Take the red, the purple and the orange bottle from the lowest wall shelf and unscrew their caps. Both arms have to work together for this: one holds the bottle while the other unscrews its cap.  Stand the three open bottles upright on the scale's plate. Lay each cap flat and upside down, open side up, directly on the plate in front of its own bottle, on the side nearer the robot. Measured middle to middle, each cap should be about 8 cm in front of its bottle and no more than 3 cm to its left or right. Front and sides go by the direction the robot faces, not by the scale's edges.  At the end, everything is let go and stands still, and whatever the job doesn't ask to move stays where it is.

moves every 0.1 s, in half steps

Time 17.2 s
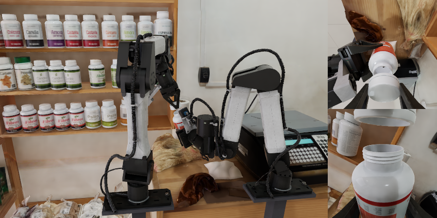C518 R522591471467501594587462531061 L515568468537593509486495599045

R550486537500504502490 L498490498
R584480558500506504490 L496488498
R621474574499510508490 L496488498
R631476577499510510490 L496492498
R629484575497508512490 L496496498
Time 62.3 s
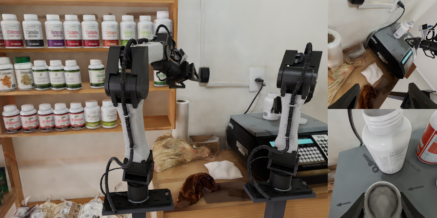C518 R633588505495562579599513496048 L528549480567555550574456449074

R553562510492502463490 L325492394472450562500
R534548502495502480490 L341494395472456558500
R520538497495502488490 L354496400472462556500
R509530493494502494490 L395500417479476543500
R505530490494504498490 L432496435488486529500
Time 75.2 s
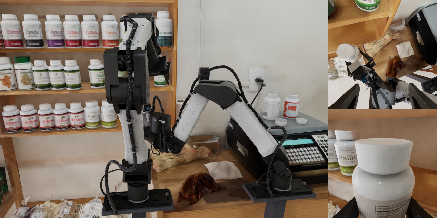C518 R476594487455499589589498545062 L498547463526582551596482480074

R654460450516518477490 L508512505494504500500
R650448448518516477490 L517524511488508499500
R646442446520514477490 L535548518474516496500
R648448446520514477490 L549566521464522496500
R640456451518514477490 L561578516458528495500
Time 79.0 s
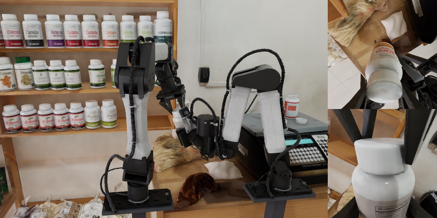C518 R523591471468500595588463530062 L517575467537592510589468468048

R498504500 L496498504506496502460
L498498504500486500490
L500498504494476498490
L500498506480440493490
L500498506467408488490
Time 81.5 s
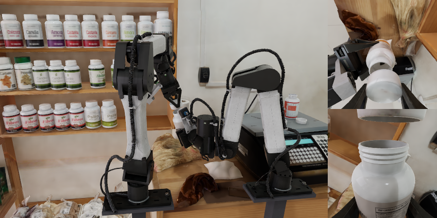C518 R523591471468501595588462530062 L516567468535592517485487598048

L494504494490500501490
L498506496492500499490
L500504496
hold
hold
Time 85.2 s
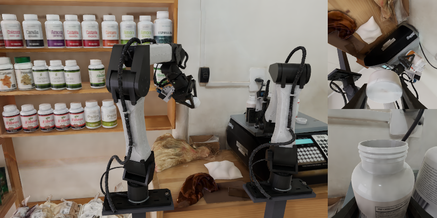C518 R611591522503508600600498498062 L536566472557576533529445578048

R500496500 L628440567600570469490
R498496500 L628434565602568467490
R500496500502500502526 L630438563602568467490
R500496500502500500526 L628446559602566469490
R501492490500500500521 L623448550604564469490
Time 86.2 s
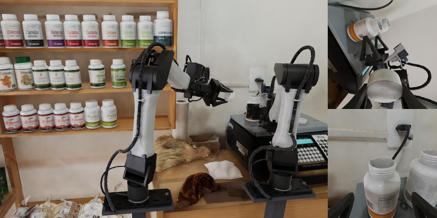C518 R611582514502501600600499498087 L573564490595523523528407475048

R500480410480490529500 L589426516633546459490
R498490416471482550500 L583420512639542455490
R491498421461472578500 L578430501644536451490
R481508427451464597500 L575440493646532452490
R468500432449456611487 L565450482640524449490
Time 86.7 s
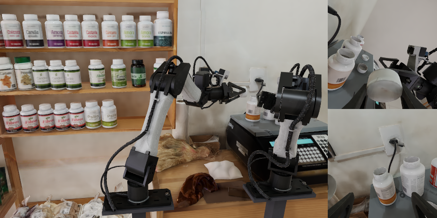C518 R615566496493503600596529506084 L591562499600492500496449414048

R461486429450454619487 L558454474636518449490
R449480426452452623493 L542456467613510451490
R441472424454450625500 L530460464595506458490
R432470439458454615500 L514466465566502468490
R429466453463458606500 L508474472544500477490
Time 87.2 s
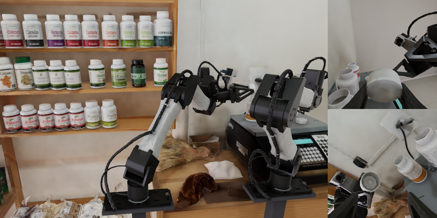C518 R614557486470509595561578512074 L599558497596477484484501401048

R431478483473468576500 L503484480527500484490
R441488508481478551500 L505490484517500487490
R455492517488488529500 L507498488511500489490
R473496520493496516500 L507500488509500491490
R493500514495504508500 L507500492507498492490
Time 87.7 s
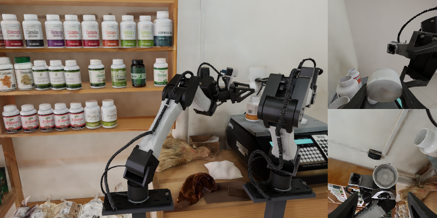C518 R602554486451505587529595511074 L599557495595474480483513402048

R503502510496508504500 L504496494502498494490
R506504506496508502500 L500492500
R506504504496506502500 L498494504
R504504504496506502500 L498498506
R504504504496506500500 L500500506
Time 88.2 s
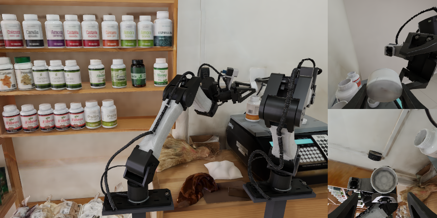C518 R603554487452505588528595510074 L599556494594472480484516403048

R502504502 L500502506
L500502504
L500504502
L500504502
R498496498 L500504502
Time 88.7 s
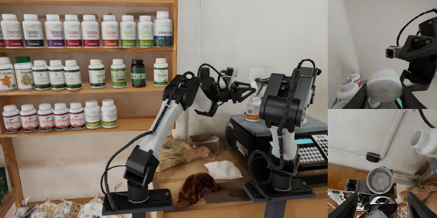C518 R603555487454507589527596506074 L599556494594471481485516402048

R496494498 L500504502
R498496498 L500504502
L500504502
L500504502
L500504502
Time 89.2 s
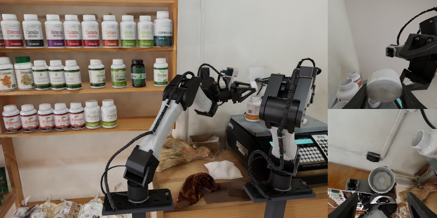C518 R603555487454507589529596507074 L599556494594471481485515402048

R498500504
R497498508 L500504500
R490498523
R488498537500502498500
R487500549
R490500553502506498500
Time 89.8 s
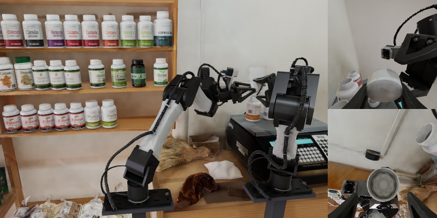C518 R598555492451509587529595506074 L600556495594472481485514402048

R499496544504508498500
R506492532506508498500
R511488521506508498500
R509486515506506500500
R507490511504504500500
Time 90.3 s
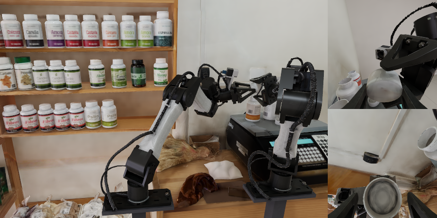C518 R598556496454510588531595506074 L600556495594472481485514402048

R505492508
R505492508
R505494508
R504494506
R502494504
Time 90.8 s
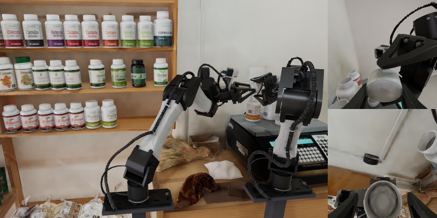C518 R598555497454509589531595507074 L600556495594472481485514402048

R500494502
hold
hold
hold
hold
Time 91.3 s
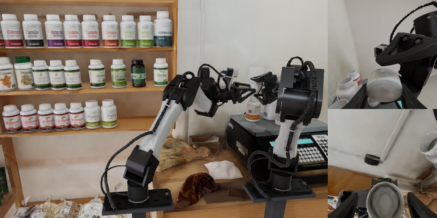C518 R598555497454508589531595507074 L600556495594472481485514402048

R500502500500500500460
R500502500500500500460
R500502500500500500460
R498498498502498500460
R498498498502498500460
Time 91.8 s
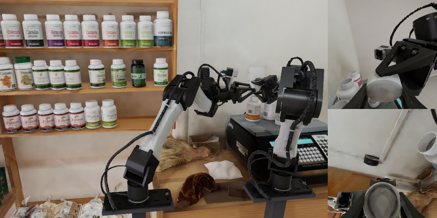C518 R599555497455509589530595506048 L599556495594471481485515402048

R498498498502498500460
L502502500500502502527
L502502498500502502527
L500502498500500500523
R500506498
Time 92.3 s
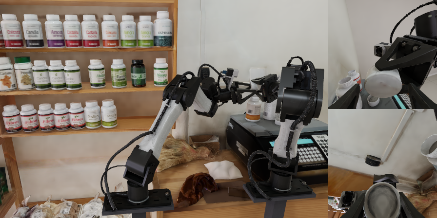C518 R599554497455507589531595509048 L600557495594472481484513402073

R500510498
R498510498 L498496500
R498510498 L498496500
R502508498 L498496500
R506508496 L498496500
R518504495 L496494502500498502500
R529500492 L492492501496498504500
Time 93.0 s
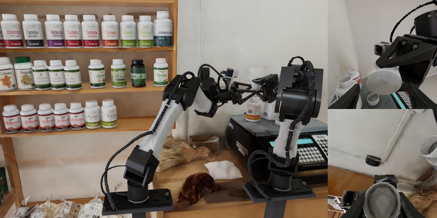C518 R600554497455507589531595508048 L600558495594473481484512402073

R528506494494498496490 L470484506479492517500
R520506497497496492490 L447468509466486526500
R510522503494494470490 L413444508456476535500
R510542505491494449490 L391424507453468537500
R513562509487494431490 L378436498449460539500
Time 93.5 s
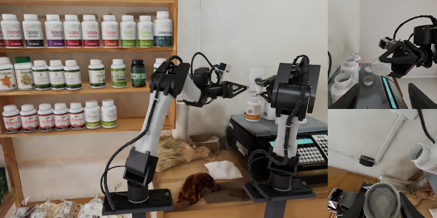C518 R604557497455514588542590506048 L586553494599488497495484401073

R517582509483494419490 L376464492445456542500
R523598510480498412490 L373498486443452546500
R522606507478496408490 L367518481443448548500
R524604508478496404490 L356528468447446551500
R530598508478496402490 L348530458451444551500
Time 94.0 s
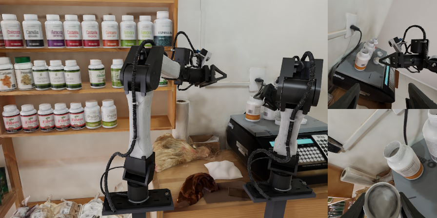C518 R607573500467542584580560501048 L560545490595516528532458415073

R533594510481498400490 L341530443454444553500
R537590511481498400490 L336534435456444555500
R540590509482500409490 L333532425458444557500
R542596505481500419490 L329518418462446560500
R540586501486502439490 L328506408466448562500
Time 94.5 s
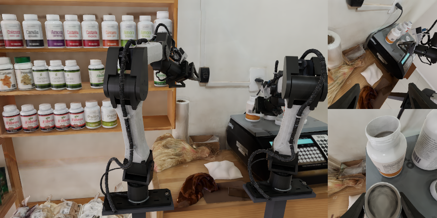C518 R610588502490561578599515502048 L528547480568553551573456448073

R536570502491502457490 L326502400468450564500
R528542504498502472490 L340504401468456560500
R520524505499500480490 L354506406468460556500
R512516503499500486490 L397506425473474542500
R508514499499500490490 L432504443482486531500
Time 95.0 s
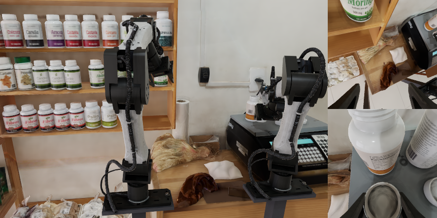C518 R613594503497563577600503501048 L503547468534577554594475477073

R506514496497500492490 L464502462489496519500
R504516496497500492490 L482496477495500512500
R504516494497500492490 L491490487502502506500
R502516494496500494490 L494484494504502504500
R500512496 L496482496506504502500
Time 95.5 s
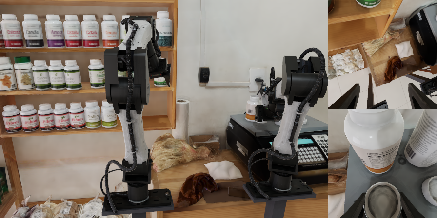C518 R614595503500564577600500501048 L499549463526583550596481481073

R500506498 L496482496506504502500
L498486496
L500492496
L500496496
L500494498
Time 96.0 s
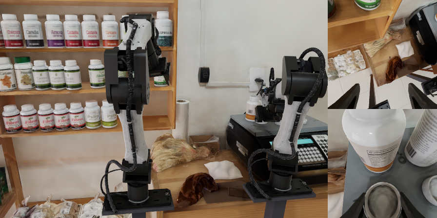C518 R614596503500564577600499501048 L498547463526582551596482480073

L502494498
L502494498
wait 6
R500502500
R500506500
R500514500
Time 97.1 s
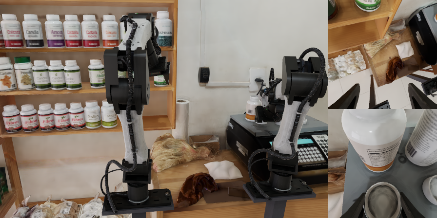C518 R614596502500564577600499501048 L498547463526582551596482479073

R500522502
R500520502
R500514504
R502504504
R502500504
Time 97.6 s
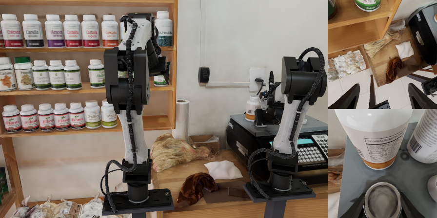C518 R614599502500564577600499501048 L498547463526582551596482479073

R500502502500500500525
R500502502500500500525
R502502502500500502521
hold
hold
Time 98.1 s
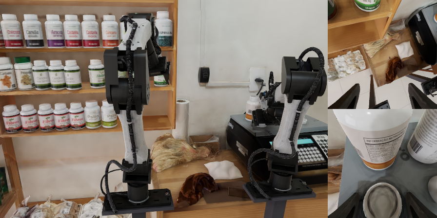C518 R614600503500564577600499501072 L498546463526582551596482479073

hold
R502488498
R502480496
R505446486
R508414476
R522380467496506502500
R533366462492510501500
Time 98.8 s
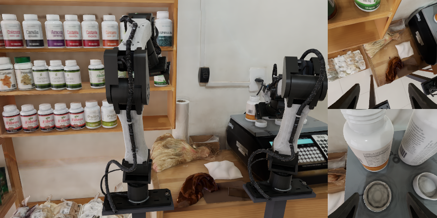C518 R617588501503564577600498497072 L498546463526582551596482479073

R540382449478518507500
R538406434465524512500
R537426426459526513500
R537440426455530513500
R526472436459526513500
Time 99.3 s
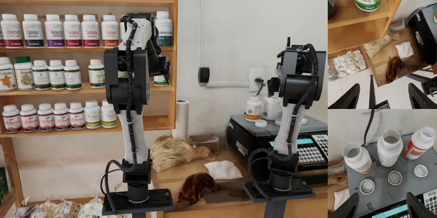C518 R626565496512571569599499485072 L498546463526582551596482479073

R514492443465520514500
R503508452475514510500
R500506464483510509500
R500500474490508505500
R501494480494508504500
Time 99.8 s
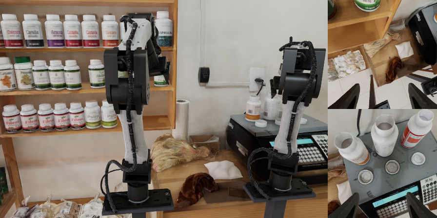C518 R627566491512579561598501480072 L498546463526582551596482479073

R503492484496508504500
R503490484496508504500
R503490488498506502500
R501492492
R500498494
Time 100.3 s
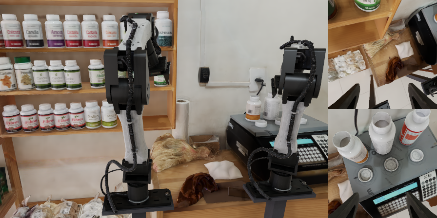C518 R628566490512580559597502477072 L498546463526582551596482479073

R500498496
R500496500
R500494500
R500494502
R500496502
R500496502
R500496500
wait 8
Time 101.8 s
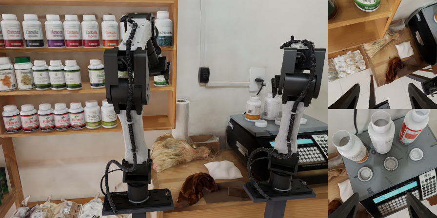C518 R628565489513580559597502477072 L498546463526582551596482479073

hold
hold
hold
hold
hold
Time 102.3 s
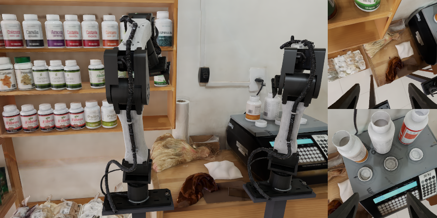C518 R628565489513580559597502477072 L498546463526582551596482479073

done
